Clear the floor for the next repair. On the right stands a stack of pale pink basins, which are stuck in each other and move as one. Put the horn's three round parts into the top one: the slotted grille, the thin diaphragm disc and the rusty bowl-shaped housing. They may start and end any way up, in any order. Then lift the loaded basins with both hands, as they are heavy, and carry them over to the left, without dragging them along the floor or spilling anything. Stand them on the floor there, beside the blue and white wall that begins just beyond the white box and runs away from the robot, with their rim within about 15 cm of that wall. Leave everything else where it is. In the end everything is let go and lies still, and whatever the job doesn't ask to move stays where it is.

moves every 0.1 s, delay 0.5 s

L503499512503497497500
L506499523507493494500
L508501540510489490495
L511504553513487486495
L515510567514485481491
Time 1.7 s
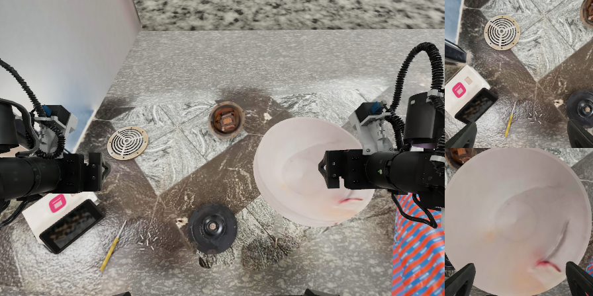C560 R567601298496588548600502504094 L430600298499586550600500501095

L521512576516483477494
L530515582517483473490
L537516584518483470493
L544518581517483467490
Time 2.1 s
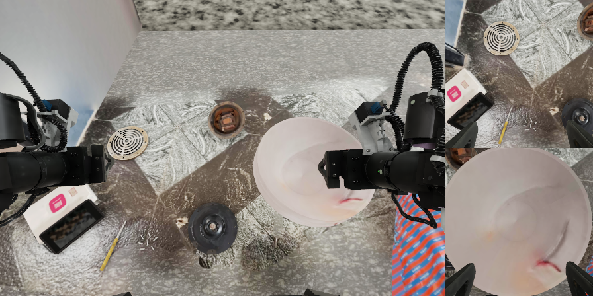C560 R567601298496588548600502504094 L432600303500584554600496507091

L548519578517484465493
L555520571515485463489
L559520566514486461493
L564520558512488459489
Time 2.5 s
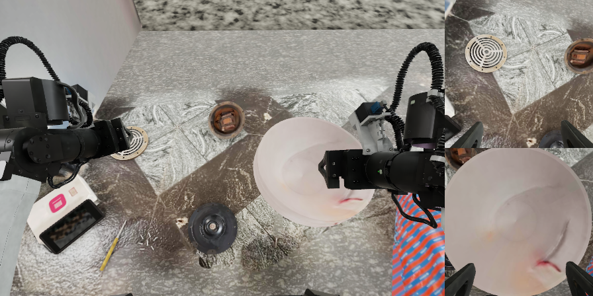C560 R567601298496588548600502504094 L439607323507578562595475521080

L567521552511489457492
L571523541509491456489
L574524533507493456492
L567530522505496462491
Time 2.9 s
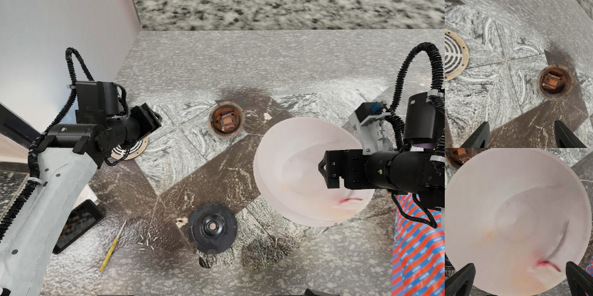C560 R567601298496588548600502504094 L455619343519569570578447532066

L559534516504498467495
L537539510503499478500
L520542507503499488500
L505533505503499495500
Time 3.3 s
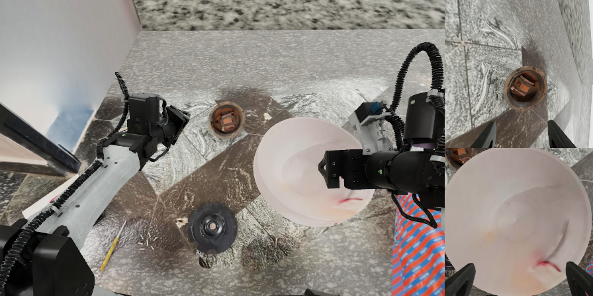C560 R567601298496588548600502504094 L476632355535558574550422538052

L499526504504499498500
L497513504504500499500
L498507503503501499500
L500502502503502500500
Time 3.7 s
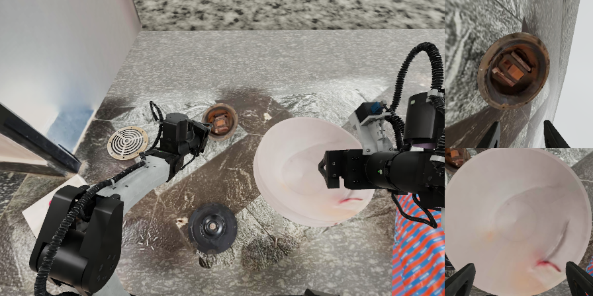C560 R567601298496588548600502504094 L492649356546550573527414543046

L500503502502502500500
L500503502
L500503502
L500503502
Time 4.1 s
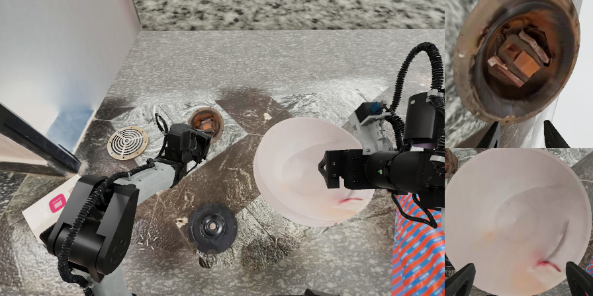C560 R567601298496588548600502504094 L492658356547550573525413543046

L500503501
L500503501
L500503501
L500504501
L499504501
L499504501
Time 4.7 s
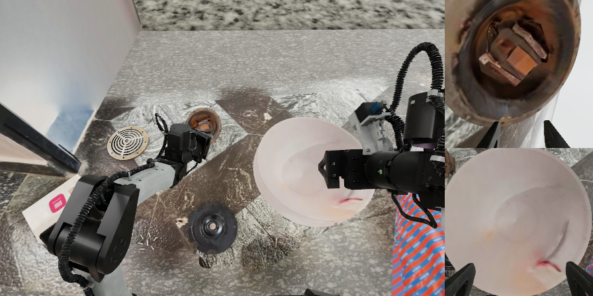C560 R567601298496588548600502504094 L492657356547549573525413543046

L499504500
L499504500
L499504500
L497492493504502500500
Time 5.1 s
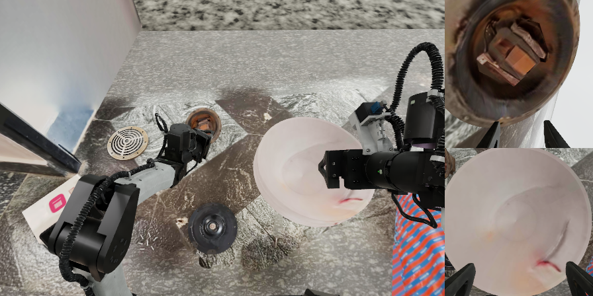C560 R567601298496588548600502504094 L492657356548549573525413542046

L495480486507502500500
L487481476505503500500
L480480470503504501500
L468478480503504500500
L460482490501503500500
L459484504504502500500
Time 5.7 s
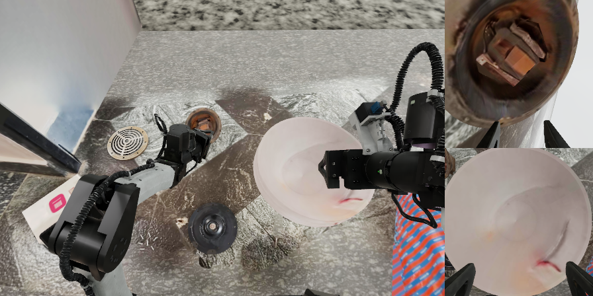C560 R567601298496588548600502504094 L492658356548547574525412540046

L463487509505501500500
L482501506503501500500
L498516503499500500500
L507523502
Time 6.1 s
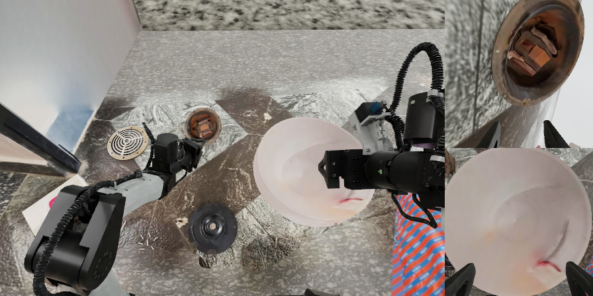C560 R567601298496588548600502504094 L483658348549549572526413542046

L508525501
L507518502
L506513504
L507512505
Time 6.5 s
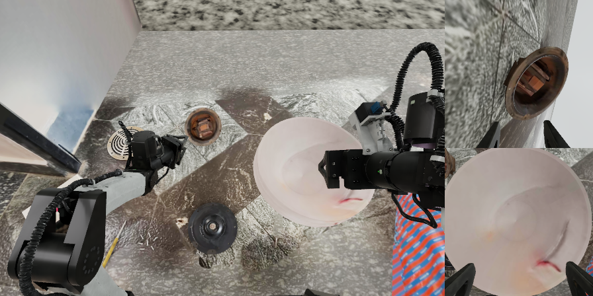C560 R567601298496588548600502504094 L470658351546548575524412541046

L508512506
L509511508
L511513510
L512512512497499500500
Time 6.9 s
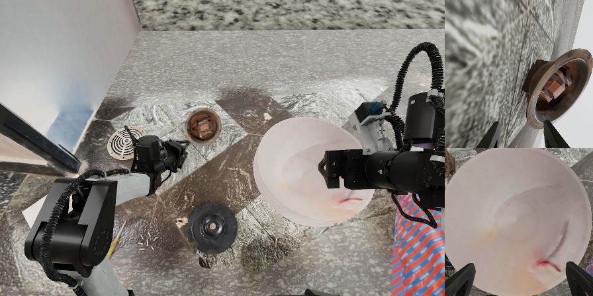C560 R567601298496588548600502504094 L470666351547550573525413544046

L513512512496499500500
L512511511495498500500
L511510511494498501500
L508508510493497501500
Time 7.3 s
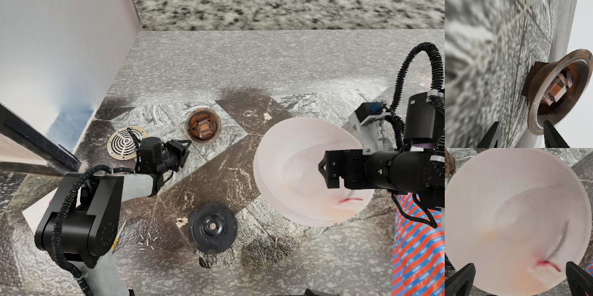C560 R567601298496588548600502504094 L472667354548546575524411538045

L507506508493497501500
L504503505494497500483
L503499503495497500483
L502497503496497500477
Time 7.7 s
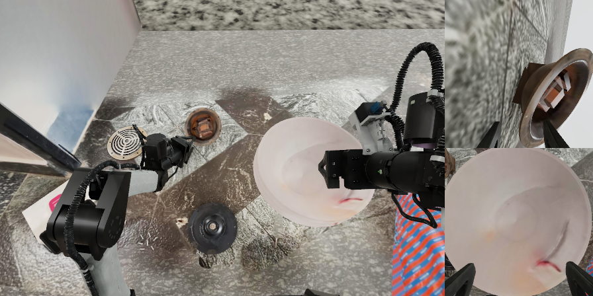C560 R567601298496588548600502504094 L476667358549543575525410536045

L502493505497498500486
L501497503497498500478
L499504500496499500483
L499505499496499500483
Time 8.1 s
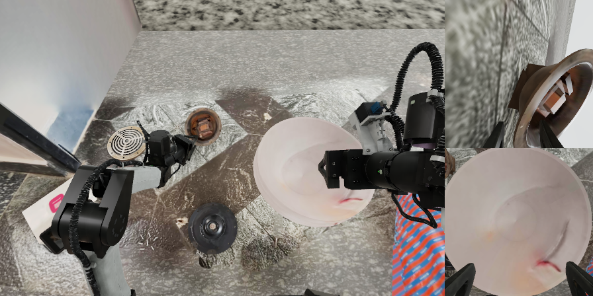C560 R567601298496588548600502504094 L477668360549546574525411538033

L499506498495498500484
L499508498494498499490
L499508497494498499490
L499508497494498499490
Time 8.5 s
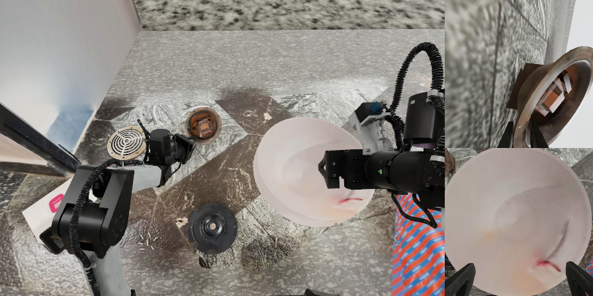C560 R567601298496588548600502504094 L478667360549545575526411537017

L499508497494498499490
L499508497494498499490
L499508497494498499490
L499508497494498499490
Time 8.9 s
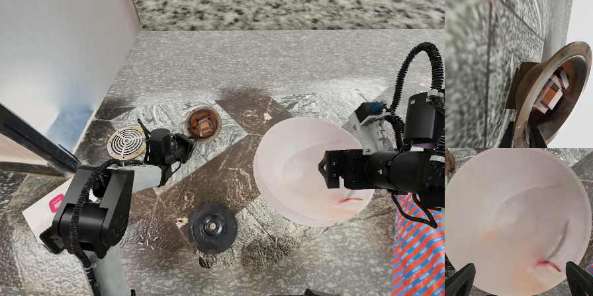C560 R567601298496588548600502504094 L478666361550544575527410535015

L499508497494498499490
L499508497494498499490
L499508497494498499490
L499508497494498499490
L500508497494498499490
L500507497495499500490
L500507497496499500490
L499507496496499500490
L499507496497499500490
L499507496497499500490
R499496496501499501500 L504508482491506500490
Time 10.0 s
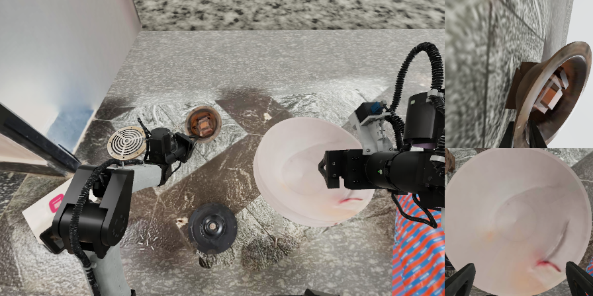C560 R567601298496588548600502504094 L478666361550544575526410536015

R497491491 L508509467485513499490
R497492491 L507504464487521498490
R497492492 L508500462490527497490
R497491493 L507510457490532496490
R497491493502499501500 L506518451489535495490
R497491494503499501500 L506517445490537494490
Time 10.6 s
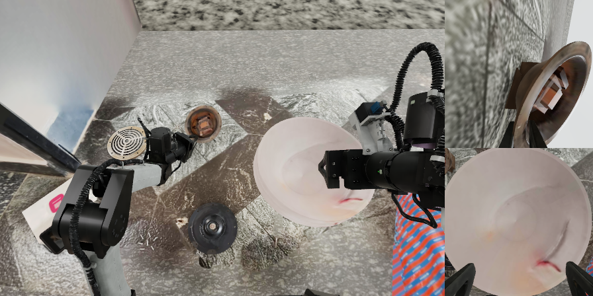C560 R567601298496588548600502504094 L478665361550545574526411537015

R498491494503498501500 L506516441489538493490
R498491494503499501500 L506514440490537493490
R498492494 L506513440490536493490
R498492495 L505510443490534493490
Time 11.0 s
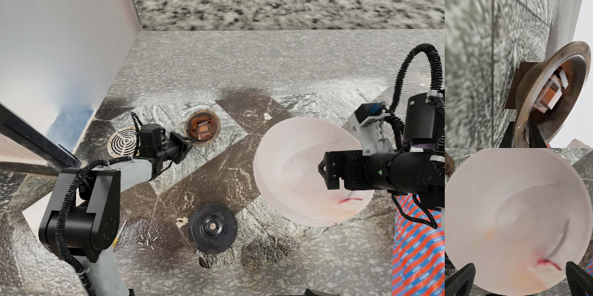C560 R567601297496588547600502504094 L476664356562549562532413537015

R498492495 L504508445490532493490
R498492498 L503508452491529496490
R498491500502501501500 L501508456492527498490
R495490505502503502500 L501510463493523500490
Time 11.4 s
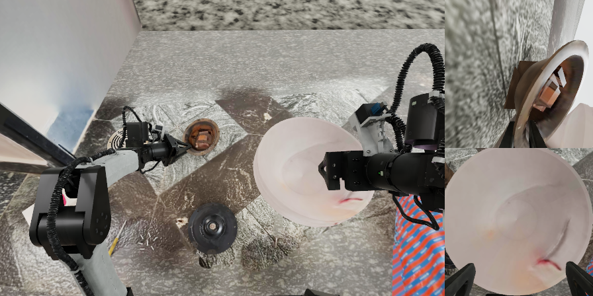C560 R566601297496588548600502504094 L473663348577550540542413528015

R491489510502504503500 L500511469495519501490
R483489519501506506490 L501509478497514500490
R475490525500506507490 L501507487500510499490
R463490531500507509485 L500501500506506499490
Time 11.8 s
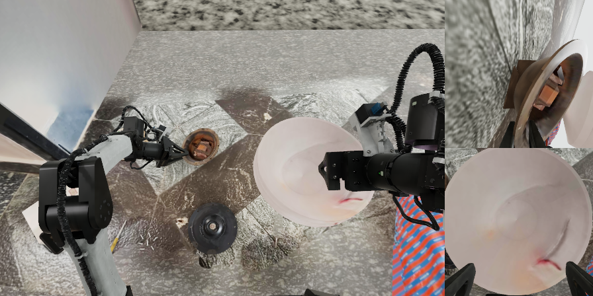C560 R566601297496588548600502504094 L471663340585549516547413517015

R455490533499508511490 L500495510512503499490
R445491534499509512484 L498501502506503500520
R439493534499509513488 L496508493501504501520
R433497531498509512484 L487503489500505502517
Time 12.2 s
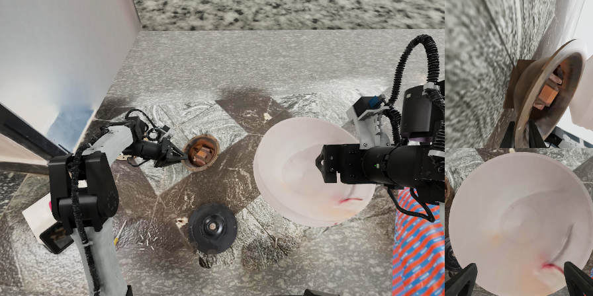C560 R563599301493587549600506503088 L471663336587549502549413511015

R430499530498509512490 L479494487499505501500
R430505529497508511489 L466470490502505505500
R431512528496508510493 L457454492505506510500
R433524527494506509494 L450446497508504521500
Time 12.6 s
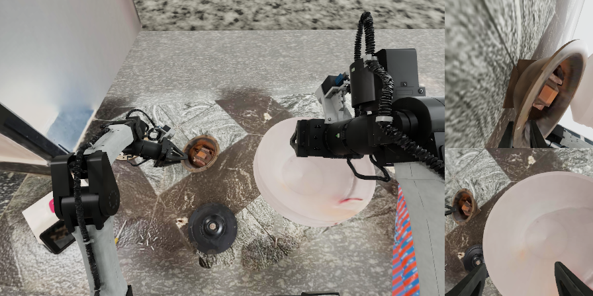C560 R547598312485587547599516502068 L471664336587550501550414510025

R434532527492505508500 L447441500510503530500
R440542525491505506500 L438456519526502535493
R444547524491504504500 L429470538541502536493
R460557516488504500500 L421487545547500534486
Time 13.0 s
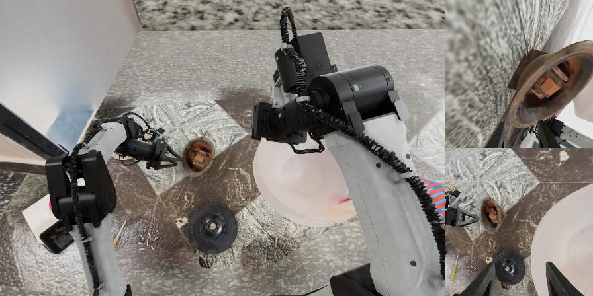C560 R523601321477588542597526499051 L463662334583555497555418514034

R472563510487503496500 L415500550550499534490
R492557504487502494500 L416501545546499533487
R504551501488501492500 L418493542545499534492
R508540497489501493500 L428480535541499532493
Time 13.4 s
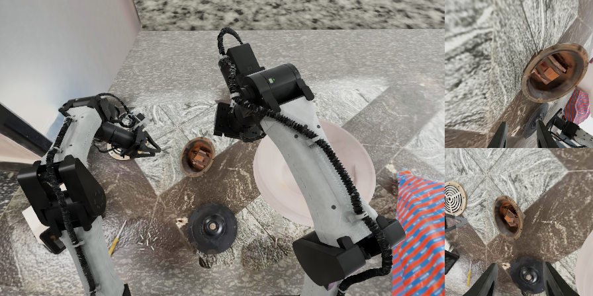C560 R504615329474591532596529494047 L446651337566575504575434506029

R508533495490500494500 L438472528537499530500
R503524498494501496500 L453468522531501525494
R499517501498502496500 L465468518525502521500
R499512501499502497500 L481478518520505513500
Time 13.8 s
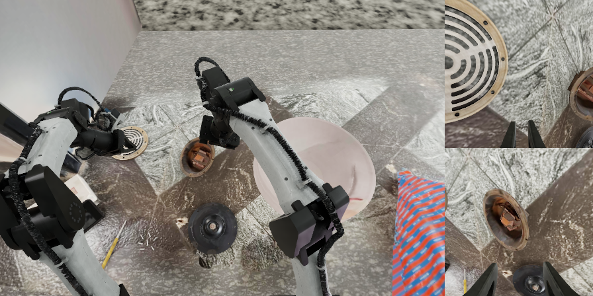C560 R497633331479596519597523489047 L424657343544584531589455496011

R499511502499502497500 L493487518517508507500
R502511502499502497500 L496486518515508506500
R502511502499502497500 L497485516514508505500
R502511501499502497500 L497485515513507505500
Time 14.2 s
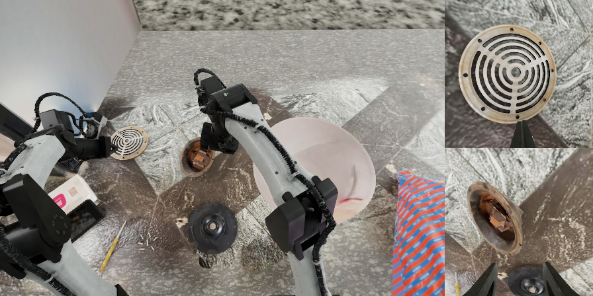C560 R497640330482598513597519488047 L408660346527583550596473494000

R502511501498502497500 L498486514513507505500
R502510501498502497500 L497486514512506505500
R502509501499502497500 L498486514512506505500
R502509501499502497500 L498486514512506504500
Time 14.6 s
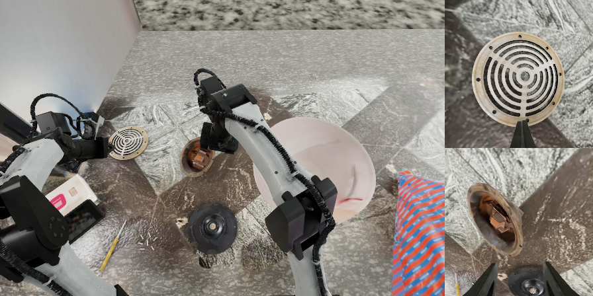C560 R497640331482597514597519488047 L406660347524581554597476493000

R502509501499502497500 L498486514512506504500
R502509501499502497500 L498486514512506505500
R502509501499502497500 L498486514512506504500
R501509501498502498500 L498486513512506504500
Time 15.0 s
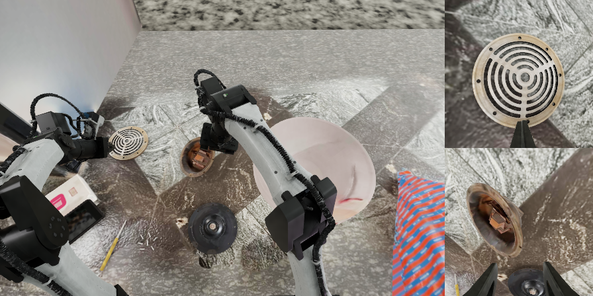C560 R497641331482597514597519488047 L406660347524581554597477492000

R501508500 L498486513512506504500
R500505499 L498486513512506504500
L498486513512506504500
L498486513512506504500
L498486513511506504500
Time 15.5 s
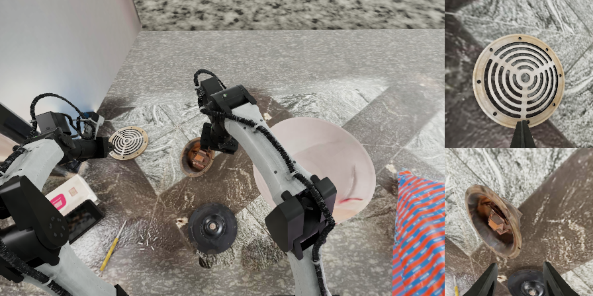C560 R498641331484598514597518487047 L406660347524581554597477492000

L497486512511506505500
L496486511509504504500
L496487510508503504500
L496488509508502504500
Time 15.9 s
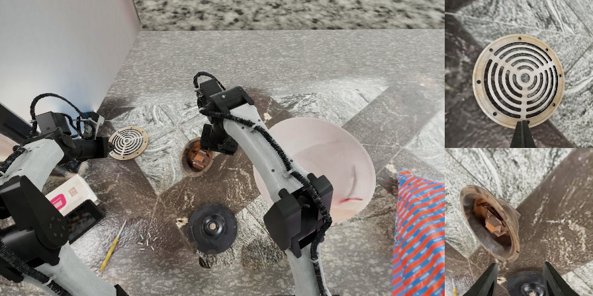C560 R498643331485598513597517486047 L406660347524580555597477491000

L496488509508502504500
R498494503503491503500 L496488509507502504500
R496488507505483507500 L496486509507502504500
R494489515509476508500 L496486510507502504500
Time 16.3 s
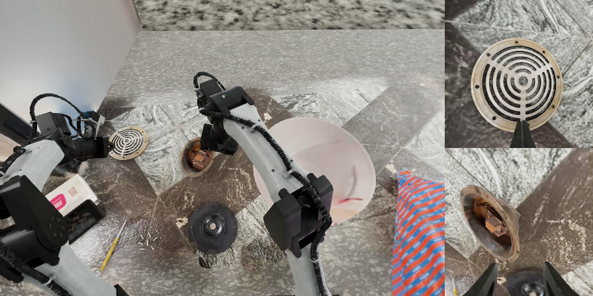C560 R498643331485598513597517486047 L406659348526579556597477488000

R491490520511472508500 L496486510507502504500
R489500522509477507500 L496486510507502504500
R486511520506483505500 L496486510507502504500
R489524512499491500500 L496486510507502504500
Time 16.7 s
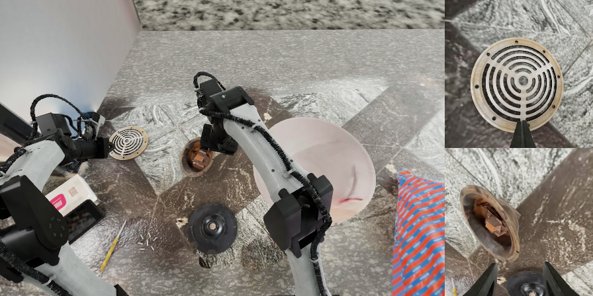C560 R498643331484598513598517488047 L406660348526578556597477488000

R494530504495497497500 L497486509507502503500
R496525503495499497500 L497487508506502502500
R497517502496499499500 L498489505505501502500
R497503503499498501500 L498490504503501502500
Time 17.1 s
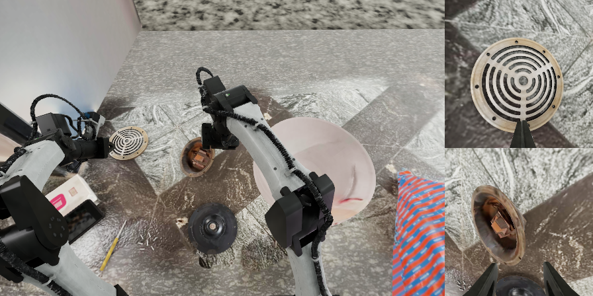C560 R496644335478596515597521509047 L406660348526578557597478487000

R499494501501498502500 L498491503503500501500
R499497502501499501460 L498491503
R497504503501499500460 L498491503
R498504503501499500473 L498491503
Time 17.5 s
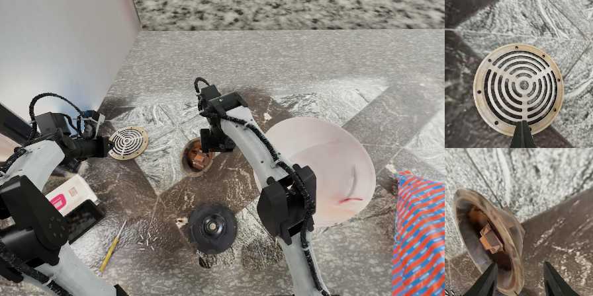C560 R495655337481598509598518511047 L406659349525577559597479485000

R500505502501500499487 L498491503
R501505501500500499487 L498491503
R501505501500500499487 L498491503
R501505501 L498491502
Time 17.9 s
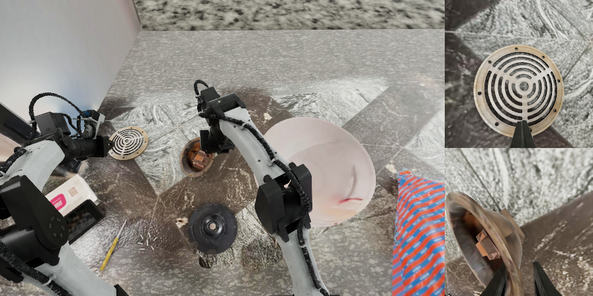C560 R495657338481598508598518511021 L406659350525577559597480485000

R501505501 L498492502
R501505501 L499493502
R501505501 L499494502
R501505501 L499495502
R501505501 L499496502
R501505501 L499496501
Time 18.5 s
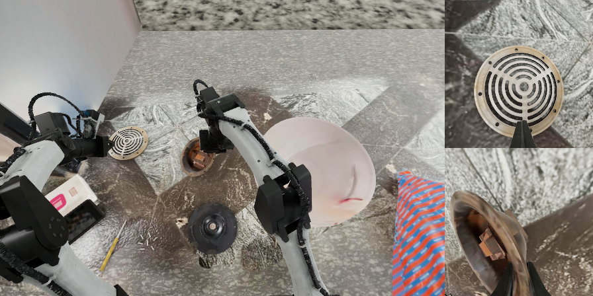C560 R494657338480598508598519511014 L405658350525576560597480484000

R501505501 L499496501
R501505501 L499496501
R502505500 L500496501
R502504500 L500496502
R502505500 L500496501
R502504500 L500496501
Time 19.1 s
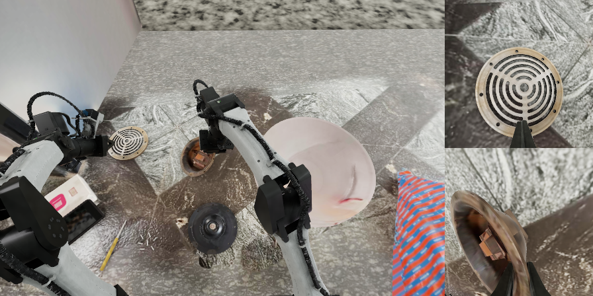C560 R494657338480598509598519512014 L405658350525576560597480484000

R502504500 L500497501
R502504500 L500497501
R502504500 L500497501
R502504500 L500497501
R502504500 L500497501
R502504500 L500497501
R502504500 L500497501
R502504500 L500497501
R502504500 L500497501
R502504500 L500498501
R502504500 L500498501
R502504500
R502504500
R494468508509500510490 L502498515502497503500
R487432515518501521490 L504498529503495505500
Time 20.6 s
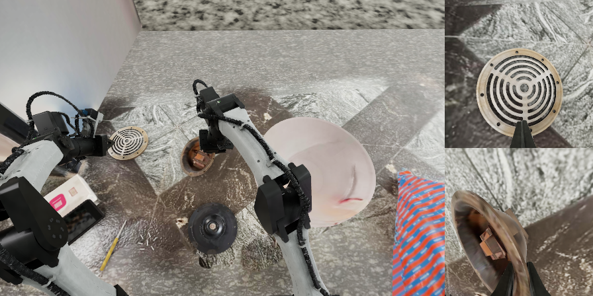C560 R494657338480598509598519512014 L405657350525575561597481484000

R489404515525506524490 L505507534503495505500
R491377514531511525490 L509522534501496503500
R501355509532524526490 L508544522496497500500
R509343502531534527489 L505562511491496498500
R516343490527541530489 L502572494485496498500
R524351481523544531489 L501573481483496498500
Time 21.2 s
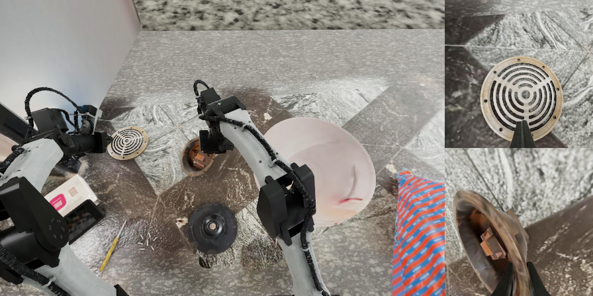C560 R494656338478597511597520512014 L405653354522573564597484485000

R528360473521544533490 L505571471479497497500
R530367469521543534490 L510574462475497495500
R540376468522543535490 L520573460473499491500
R549380469524543536490 L529573456472501487500
